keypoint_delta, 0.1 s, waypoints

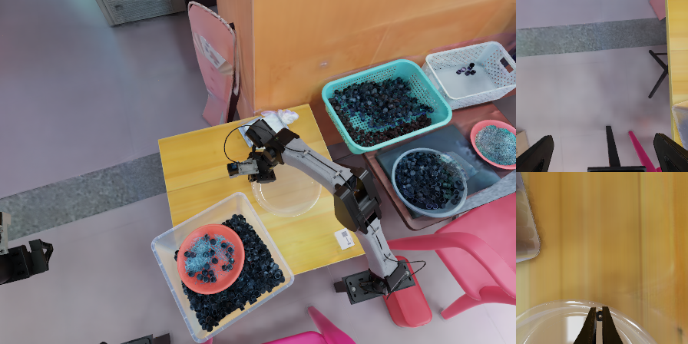R -21 931 365, -42 90 -13, -26 2 96, 7. L -515 694 92, -12 89 43, 97 0 25, 92. Camera 966, 0 92 39, 100 0 0

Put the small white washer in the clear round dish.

R531481498487496507489494499 L500500500500499500500499500
